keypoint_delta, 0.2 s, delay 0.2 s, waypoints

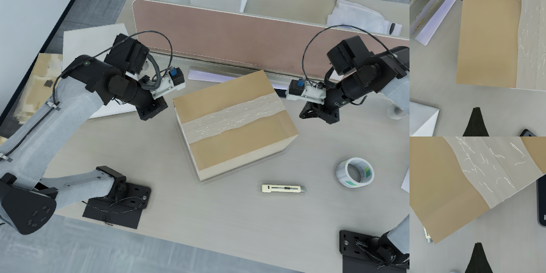R 287 589 295, -39 92 -2, 22 12 97, 0. L -118 564 312, 41 89 20, 43 0 -90, 0. Camera 749, 0 93 36, 100 0 0

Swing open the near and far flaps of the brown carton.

R491525482498500506498500506 L512548504496503492496505492
